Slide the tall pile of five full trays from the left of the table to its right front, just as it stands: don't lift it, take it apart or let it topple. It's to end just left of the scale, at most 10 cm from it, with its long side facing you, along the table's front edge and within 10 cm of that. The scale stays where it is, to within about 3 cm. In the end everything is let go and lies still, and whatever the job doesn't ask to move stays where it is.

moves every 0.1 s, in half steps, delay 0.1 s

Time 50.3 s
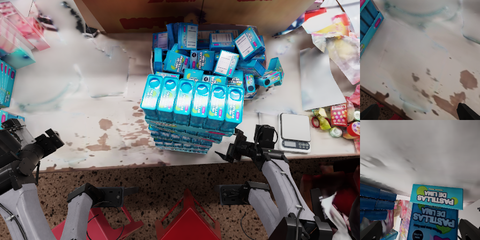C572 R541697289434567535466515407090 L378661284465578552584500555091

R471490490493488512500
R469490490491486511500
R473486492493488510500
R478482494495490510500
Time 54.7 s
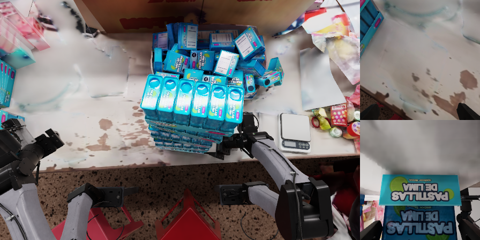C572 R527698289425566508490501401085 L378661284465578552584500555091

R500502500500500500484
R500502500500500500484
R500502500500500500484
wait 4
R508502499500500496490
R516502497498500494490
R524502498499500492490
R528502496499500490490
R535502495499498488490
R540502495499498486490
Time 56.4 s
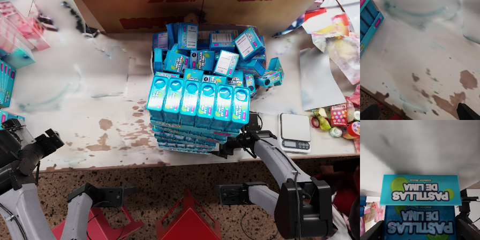C572 R531698288426567507490501400081 L378661284465578552584500555091

R550502496499500486490
R550502496499498486490
R550502498499498484490
R550502498499498484490
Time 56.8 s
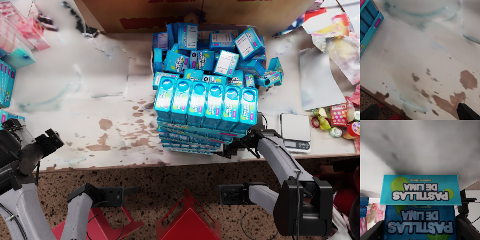C572 R535698288427568507491501400081 L378661284465578552584500555091

R552502498499498484490
R552502498499498484490
R554502498499498482490
R554502498499498482490
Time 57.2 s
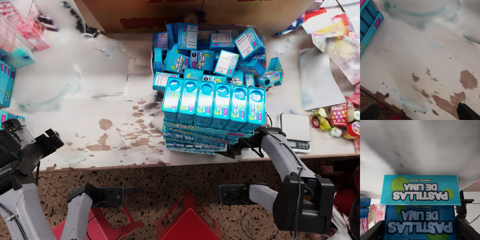C572 R539698288428569506492500400081 L378661284465578552584500555091

R554502498499498482490
R554502498499498482490
R554504498499498482490
R556504498500498480490
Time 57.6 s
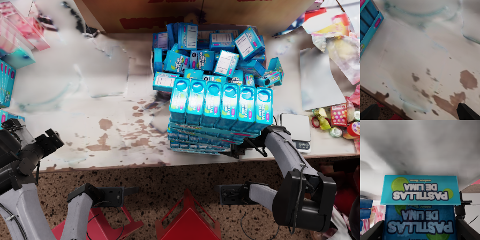C572 R542698288429570506492500400081 L378661284465578552584500555091

R558502498500498480490
R558502498500498480490
R560502501500496480490
R558504500500496480490
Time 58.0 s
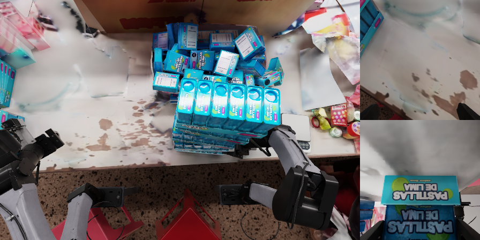C572 R546697288430571506492500400081 L378661284465578552584500555091

R560502501500496480490
R560504501502496478490
R562504501500496478490
R562504501500496478490
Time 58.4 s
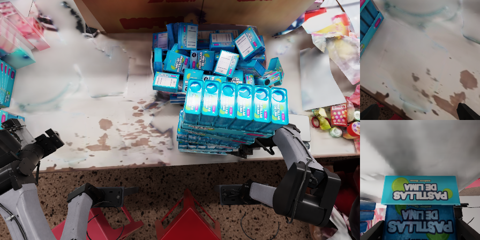C572 R550697288431572505493500400081 L378661284465578552584500555091

R564504501502496478490
R564504501502496476490
R564504501502494476490
R566504503502494476490
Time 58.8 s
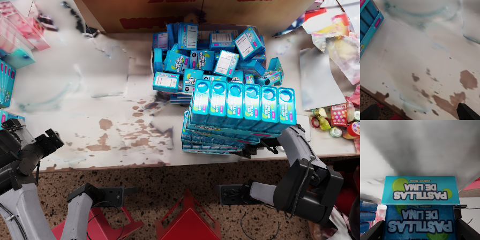C572 R554697288432573504494500400081 L378661284465578552584500555091

R568504503502494476490
R568504503502494476490
R568504503502494476490
R568504505502492476490
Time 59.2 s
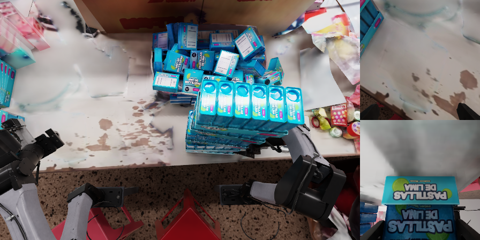C572 R558697288434575504495500400081 L378661284465578552584500555091

R570504505502492474490
R570504505502492474490
R572504504502494474490
R574504506502494474490
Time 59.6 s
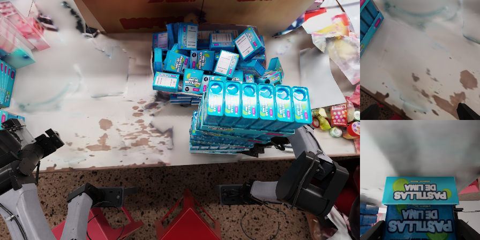C572 R561697289435576502497500400081 L378661284465578552584500555091

R576504506502492474490
R574504506502492474490
R566504505502494474490
R564504503502494476490
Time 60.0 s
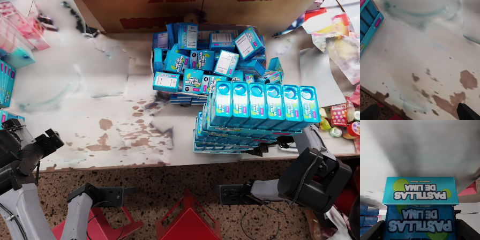C572 R565697289436577501498500400081 L378661284465578552584500555091

R562504505502494476490
R554504502504496478490
R544504501503496482490
R534506499503498486490
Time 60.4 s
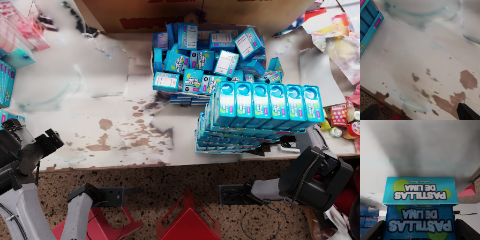C572 R567697289437578501499500400081 L378661284465578552584500555091

R530506498503498488490
R530506498503498486490
R530506498503498486490
R530506498503498486490
R530506498503498486490
R530506498503498486490
R530506498503498488490
R530506498503498488490
R530506498503498488490
R530506498503498488490
R530506498503498488490
R528506498503498486490
R528506500503498486490
R528506500503498488490
R528506500503498488490
R528506500503498488490
R522504500503498486490
R514502501503498486490
R510502501503500486490
R506500500503500484490
R514500501503498482490
R524502502504498480490
R530502502504498478490
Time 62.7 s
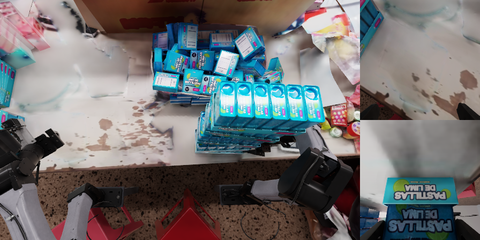C572 R567697289439579501499500400081 L378661284465578552584500555091

R536502503502496476490
R544502503502496474490
R552502504502494472490
R558502506502494472490
R566502507502494472490
R572504508502494472490
R574504508504492476490
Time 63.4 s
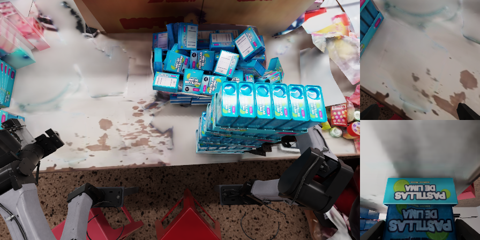C572 R569697289440580500499500400081 L378661284465578552584500555091

R572504508504492478490
R572504508504492478490
R571504510504492480490
R571504510504492480490
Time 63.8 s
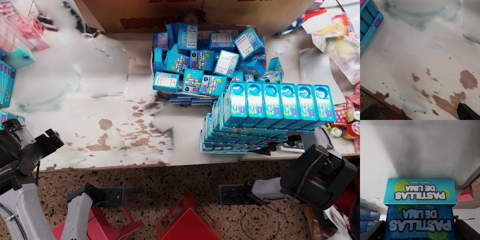C572 R574697290442581499501500400081 L378661284465578552584500555091

R571504510504490480490
R571504512504492480490
R571504512504492480490
R571504512504492480490
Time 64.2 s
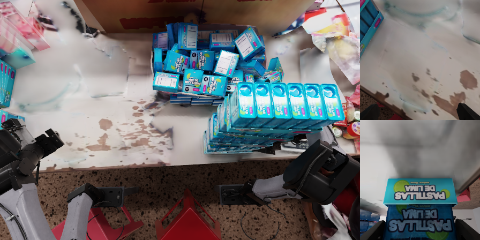C572 R578697290442581498503500400081 L378661284465578552584500555091

R571504512506492480490
R571504512506492480490
R571504512506492480490
R573504514506492480490
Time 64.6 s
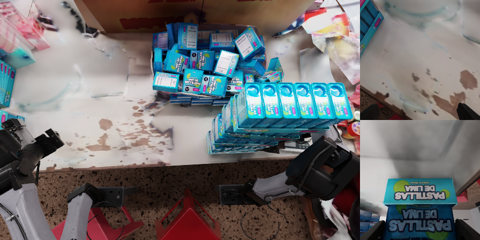C572 R582697291442581497505499400081 L378661284465578552584500555091

R573504514506492480490
R573504514505492482490
R573504514505492482490
R573504514505494482490
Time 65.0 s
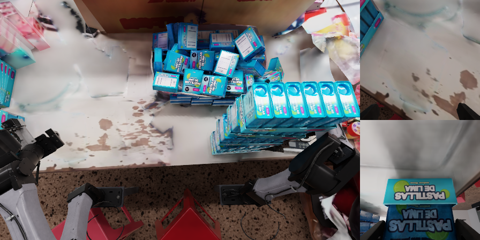C572 R587697292442582495507499400081 L378661284465578552584500555091

R573504512505494482490
R571504512505496482490
R571504512505496482490
R569504509505498482490
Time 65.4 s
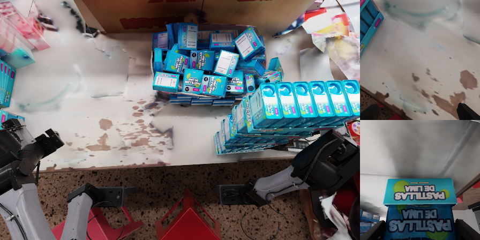C572 R591697293442581494508499400081 L378661284465578552584500555091

R564504509507498483490
R550504508507498485490
R538504507505498486490
R530504506505498488490
